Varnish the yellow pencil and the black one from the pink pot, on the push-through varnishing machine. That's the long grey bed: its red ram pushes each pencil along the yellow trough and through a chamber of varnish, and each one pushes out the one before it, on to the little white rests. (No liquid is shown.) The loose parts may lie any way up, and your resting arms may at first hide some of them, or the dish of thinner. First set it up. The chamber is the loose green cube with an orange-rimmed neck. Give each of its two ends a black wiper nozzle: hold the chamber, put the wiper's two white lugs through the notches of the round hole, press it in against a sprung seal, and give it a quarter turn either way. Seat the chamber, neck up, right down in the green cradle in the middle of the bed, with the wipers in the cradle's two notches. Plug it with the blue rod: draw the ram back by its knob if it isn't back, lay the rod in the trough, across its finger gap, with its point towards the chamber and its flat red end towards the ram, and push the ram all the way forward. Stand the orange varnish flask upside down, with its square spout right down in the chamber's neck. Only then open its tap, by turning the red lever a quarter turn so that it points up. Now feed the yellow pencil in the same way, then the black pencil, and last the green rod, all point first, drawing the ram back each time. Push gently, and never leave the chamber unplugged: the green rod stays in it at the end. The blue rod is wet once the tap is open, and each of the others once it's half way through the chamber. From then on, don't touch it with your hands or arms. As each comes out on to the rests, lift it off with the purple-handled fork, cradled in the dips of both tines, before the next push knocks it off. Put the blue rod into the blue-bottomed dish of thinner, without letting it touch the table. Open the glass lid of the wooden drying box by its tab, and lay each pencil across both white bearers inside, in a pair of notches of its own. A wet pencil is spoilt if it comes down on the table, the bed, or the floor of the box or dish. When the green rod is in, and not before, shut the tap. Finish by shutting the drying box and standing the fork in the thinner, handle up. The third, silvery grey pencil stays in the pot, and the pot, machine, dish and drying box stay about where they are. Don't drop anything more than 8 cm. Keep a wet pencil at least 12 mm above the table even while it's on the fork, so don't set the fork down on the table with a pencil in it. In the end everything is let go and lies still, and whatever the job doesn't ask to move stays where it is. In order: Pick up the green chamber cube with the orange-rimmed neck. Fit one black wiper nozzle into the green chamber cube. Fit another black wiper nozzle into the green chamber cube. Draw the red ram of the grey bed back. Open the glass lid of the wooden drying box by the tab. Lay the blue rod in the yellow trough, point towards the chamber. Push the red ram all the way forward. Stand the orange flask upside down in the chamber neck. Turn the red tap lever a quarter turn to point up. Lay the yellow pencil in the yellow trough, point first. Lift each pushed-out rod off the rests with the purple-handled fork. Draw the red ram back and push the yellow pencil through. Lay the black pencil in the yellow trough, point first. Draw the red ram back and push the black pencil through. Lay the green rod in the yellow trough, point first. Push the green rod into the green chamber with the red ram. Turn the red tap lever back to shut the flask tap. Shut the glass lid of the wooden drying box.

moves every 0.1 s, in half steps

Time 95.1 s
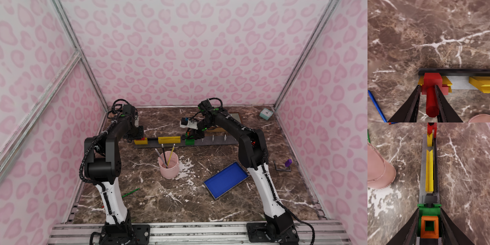C550 R502703395432574497496500600038 L432706394498595532600500507029

R501514499 L477480494
R501512499 L486480494
R500512497 L492480494
R500512497 L492480494
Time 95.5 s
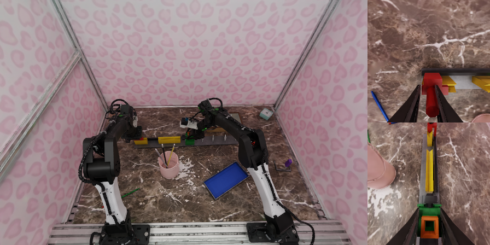C550 R502703395432574497496500600038 L431706394498595532600500506029

R501512499 L492480494
R501512499 L492480494
R500512497 L492480494
R500512497 L493480496
R500512497 L496482496
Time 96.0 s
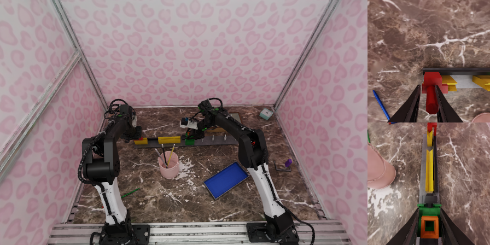C550 R502703395432574497496500600038 L430705394498595532600500506029

R501512499 L497486497
R500512497 L497490497
R501512499 L497492497
R501512499 L499492499
R500512497 L497492497
R500512497 L497492497
R501512499 L497492497
R501512499 L499492499
R501512499 L499492499
R501512499 L497492500
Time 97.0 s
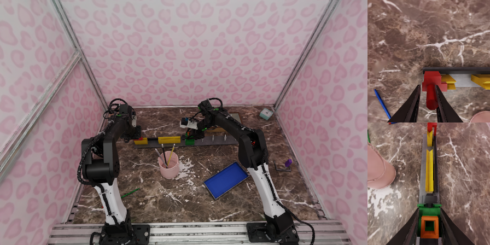C550 R502703395432573497496500600038 L430704393498594533600500506029

R501512499 L497494500
R501510499 L497494500
R501508499 L497494500
R499504499 L497494500
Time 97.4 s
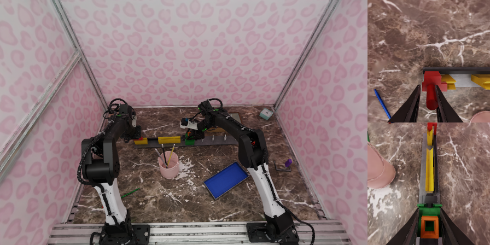C550 R502704395432573497496501600038 L430704393498594533600500506029

R500504497 L497494500
R500504497 L497494500
R501506499 L497494500
R501506499 L497494500
R500506497 L497494500
R501504499500500497521 L500490497
R500504497500500497521 L504484496
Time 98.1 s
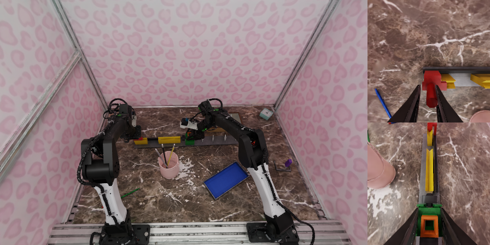C550 R502704395432573497496501600050 L430703393498594533600500506029

R500504497500500497516 L508468492
R501504499 L513456484
R503506497 L504450465497498503500
R503506497 L494450449494498503500
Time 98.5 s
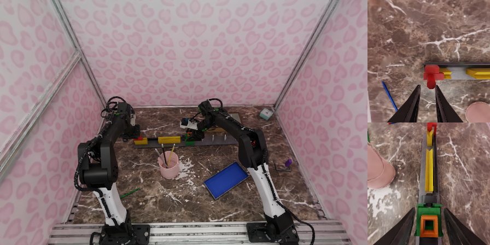C550 R502704395432573497496500600057 L430696390497594534600501506029

R506500497 L473474419486494503500
R511492497 L458506392477492500500
R523478500 L439542374466484497500
R534464500 L431558371463480494500
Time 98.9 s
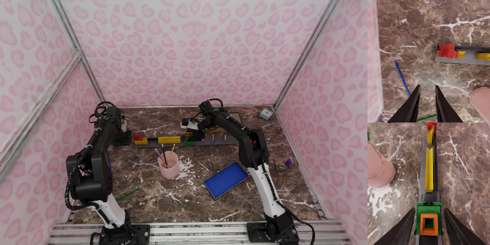C550 R502705395432573497496500600057 L423693376493596527599504512029

R552446510500514497500 L428562377462474490500
R562428523503526494500 L427562381465468487500
R579410540506552492500 L435556401469468486500
R590398559510576490500 L446552415472468486500
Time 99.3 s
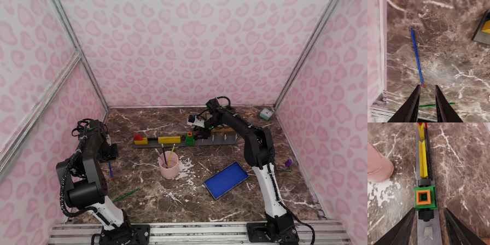C550 R513701398434575503510504599058 L406702355493599508594504533029

R603402564513596490500 L469540443479478487500
R610410571514608492500 L486536460483484489500
R613424565514612497500 L504534476486492489500
R615434564517614503500 L510532484489496489500
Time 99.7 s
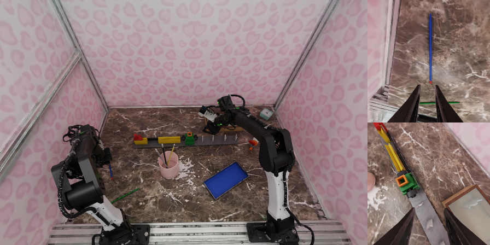C550 R529694403447579532554502584058 L401703350494600504591504541029

R617446552520616506500 L513530490490498490500
R619448548524616510500 L514530492490498490500
R616456537528614511500 L516528493490500490500
R616464531533612513500 L514528494490500490500
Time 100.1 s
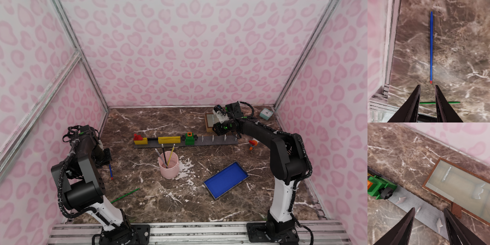C550 R546696404470578554588501548058 L401704350494600503591504541029

R600476516531598511500 L514528494490500490500
R585484506528582509500 L514528494490500490500
R562476506525560506500 L514526494490500490500
R544466507524544504500 L514528494490500490500
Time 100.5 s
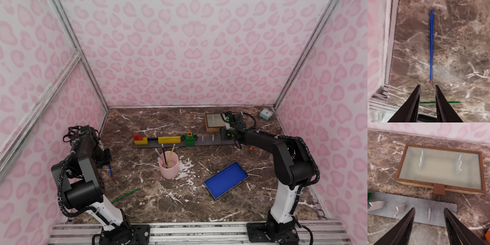C550 R557704401489577563599501516058 L401705349495600502591504541029

R528452517523530503500 L514522497492500492500
R520446517521520501500 L513516499496500493500
R516444518520516500500 L513514499496500493500
R516448516518512499500 L513514499496500493500
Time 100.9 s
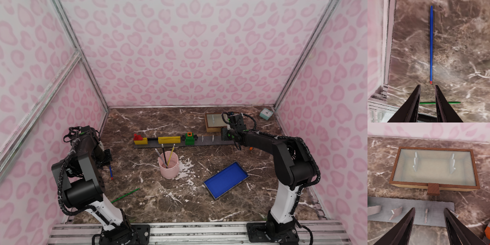C550 R558704401492575566600502510058 L401705349496600501591504541029

R514450514517512500500 L513514499496500493500
R513450513516510499500 L513514499496500493500
R513452513516510499500 L513514499496500493500
R513452513516510499500 L511514497494500494500
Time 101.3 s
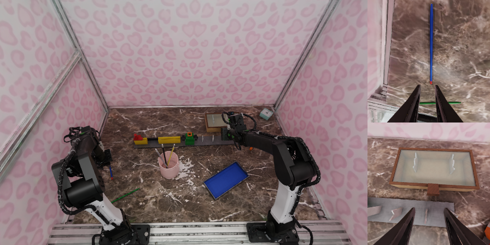C550 R558703401492575566600502509058 L401706349496600500591504541029

R513450513516510499500 L510510499497498494500
R511452511516510499500 L506504500
R511452511516510499500 L506502500
R511452511516510499500 L506502500
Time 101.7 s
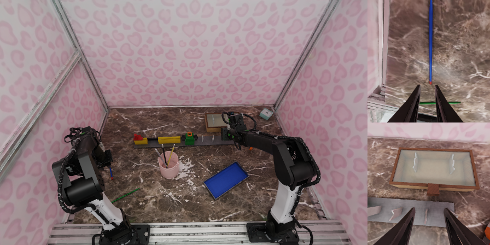C550 R558703401492575566600502509058 L401707349497600499591503541029

R513452513516510499500 L507502501
R513452513516510499500 L504500501
R511456511514510500500 L504500501
R510466510510508499500 L504500501
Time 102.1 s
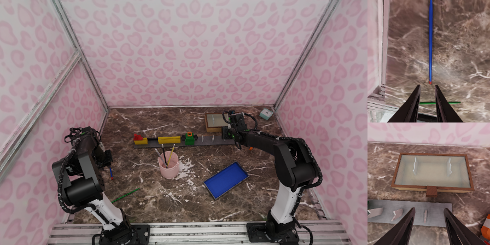C550 R559701402493573568600502508058 L401707349497600499591503541029

R508472508510508499500 L504500501
R508472508510506499500 L504500501
R508472508510506499500 L504500501
R507472507510506499500 L506500503
R507474507508506497500 L506500503
R508474506508506497500 L504500501
R508472506508506497500
R508474506508506497500
R508474506508506497500
R507474507507506499500
R507474507507506499500
R507476510508506500500 L501510501
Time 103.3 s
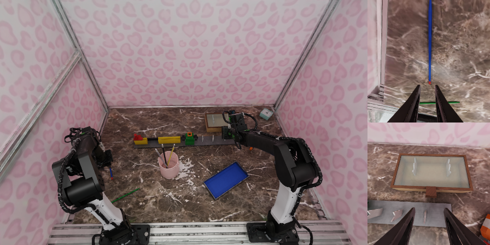C550 R559701402494573568600501507058 L402707349498600499591502542029

R507480513508506500500 L503518503
R506486523508506500500 L503534503
R506494531508506500500 L504548507
R504506541507506499500 L501552510503502500500
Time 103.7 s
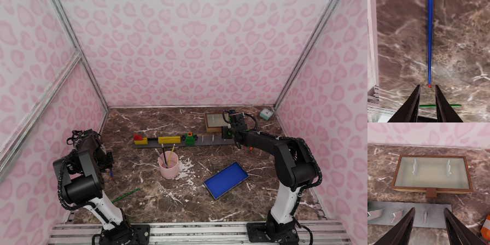C550 R559700402494572569600502507058 L403711347499600497591502542029

R501514549507506499500 L500550514
R501516549507506499500 L497540517506502503500
R503510545507504499500 L497534517506502503500
R501500538508504500500 L497522517506502503500
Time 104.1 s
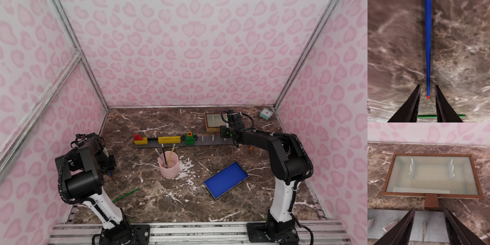C550 R558706407494573568600501507058 L403718348500600496591501542029

R503494534508504500500 L497516514506502503500
R501490527508504500500 L499508513506502503500
R500490523507502499500 L499506510
R503488520507502499500 L500506508
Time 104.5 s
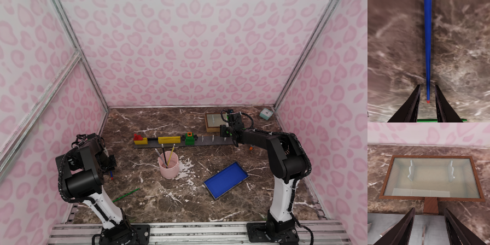C550 R559706409495572569600502506058 L403720349500600498591501542029

R501490518507502499500 L501504507
R501490518507502499500 L501504504
R501490518507502499500 L501504504
R501492516504502499500 L501504504
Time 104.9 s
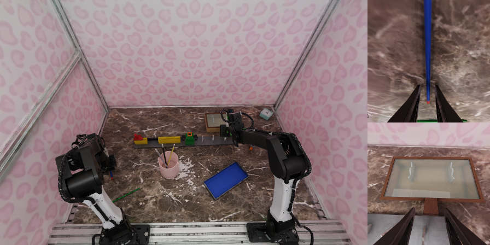C550 R559706409494571570600502506058 L402720349499600498591501542029

R501492516 L501504504
R501494516 L501504504
R501494516 L501504504
R503494514 L501504504
R503494514 L501504504
R503494514 L501504504
R503494514 L503504503
R503494514 L503504503
R501496513 L504504501
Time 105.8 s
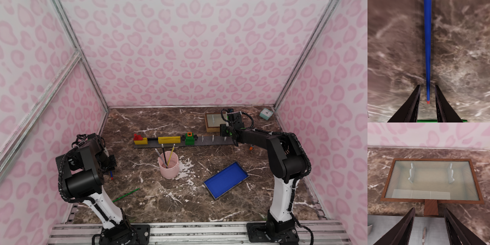C550 R558705410494571570600502506058 L402720349499600498591502542029

R503496511 L503504503
R503500506 L503504503
R504500504 L503504503
R504500504 L503504503
R504500504 L503504503
R504500504 L501504501
R504500504 L503504500
R503500503 L503504500
R503498503 L501504501
R503498503 L501504501
R503498503 L503504500
R504498501 L501504501
R504498501 L503504500
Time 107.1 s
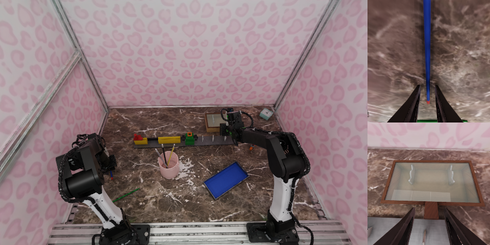C550 R558705411494570571600502506058 L403720349499600498591502542029

R504498501503502497463 L503504500501500499471
R504498501501502499463 L501504501501500499471
R504498501501502499480 L506504500500500497489
L508504500
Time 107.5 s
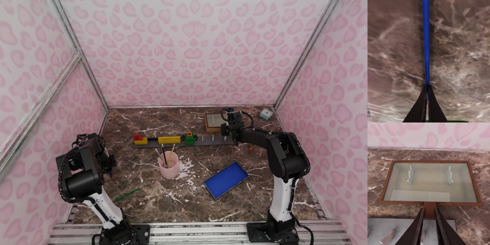C550 R559705411495570571600501505024 L402720349498600498591503542005

L508504500
L506504500
R499500501501500499506 L507504499
L508504500
L508504500
L507504501
R501494501 L506504500
R503490500 L507504499
R504476501497502497500 L508504500
R504462501 L508504500
R504446507496500496500 L507504499
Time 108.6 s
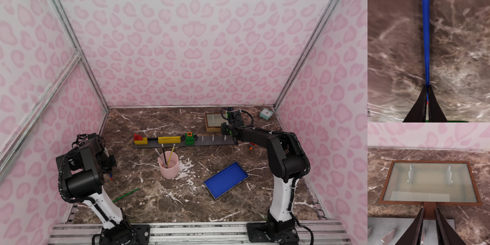C550 R559704411496572569600501505024 L402720349498600498591503542005

R506432514 L507504499
R504420524 L508504500
R501412533 L508504500
R501408544507500501500 L508504500
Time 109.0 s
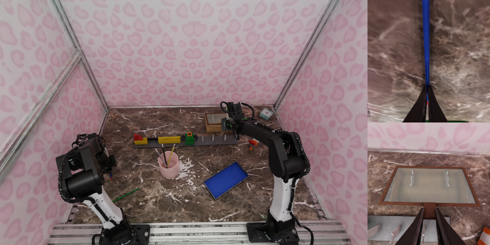C550 R559696413497575566600500505024 L402720349498600498591503542005

R501410552508502500500 L507504499
R500412565516500501500 L507504499
R499412575520500503500 L507504499
R497416582525500503500 L508504500
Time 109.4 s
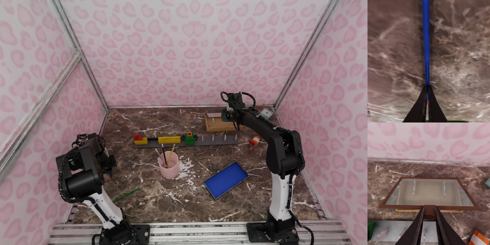C550 R558687421497574567600500505024 L402720349498600498591503542005

R497418588531500503500 L507504499
R497432585531502503500 L508504500
R496444581531500503500 L507504499
R497450582533500504500 L507504499
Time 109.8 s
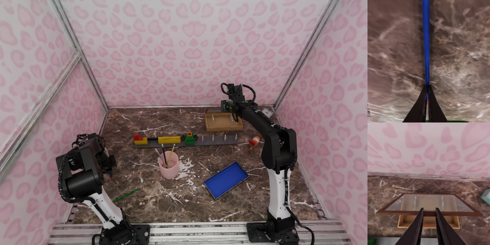C550 R558679432496567574600500505024 L402720349498600498591503542005

R497454585534500503500 L507504499
R496460586534500503500 L508504500
R496464586534500503500 L508504500
R497472585533500504500 L507504499
